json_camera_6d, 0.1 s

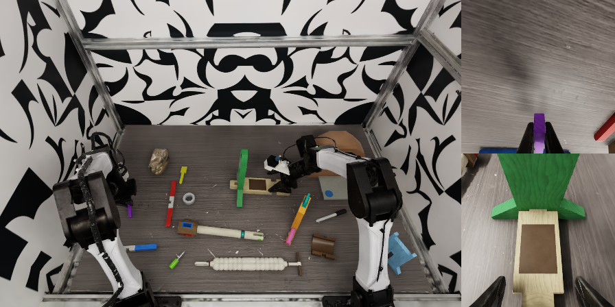R 151 104 984, -76 40 52, 2 -78 63, 71. L -360 176 929, 7 66 75, 96 -24 12, 9. Camera 882, 0 -63 -78
{"right": {"position": [0.151, 0.104, 0.984], "rotation": [-0.653, -0.486, -0.582, 0.018, -0.778, 0.629], "gripper": 0.071}, "left": {"position": [-0.360, 0.176, 0.929], "rotation": [-0.259, -0.714, 0.650, 0.963, -0.238, 0.122], "gripper": 0.009}}

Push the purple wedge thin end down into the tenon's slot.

{"right": {"position": [0.150, 0.104, 0.984], "rotation": [-0.652, -0.484, -0.584, 0.018, -0.779, 0.627], "gripper": 0.071}, "left": {"position": [-0.322, 0.157, 0.923], "rotation": [-0.090, -0.825, 0.558, 0.978, -0.179, -0.107], "gripper": 0.000}}
